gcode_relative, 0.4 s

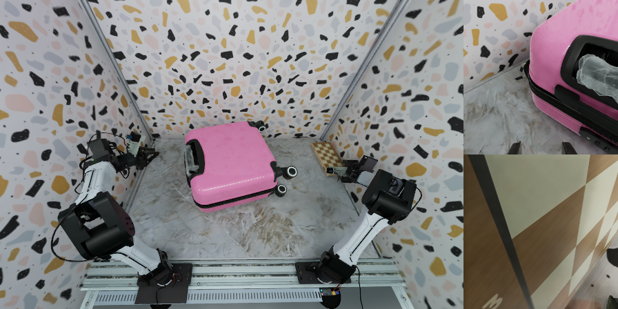R 481 -606 30, 70 -27 -66, 68 -1 73, 78. L 427 395 243, 71 -60 -36, -64 -77 2, 28. Camera -58 62 802, 64 -2 -77, -1 -100 1

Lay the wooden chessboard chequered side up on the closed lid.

T1 G91 G1 X16.0 Y1.7 Z9.9 A0.2 B-4.0 C1.1 S75.2
T2 G91 G1 X0.0 Y0.0 Z0.0 A0.0 B0.0 C0.0 S28.3
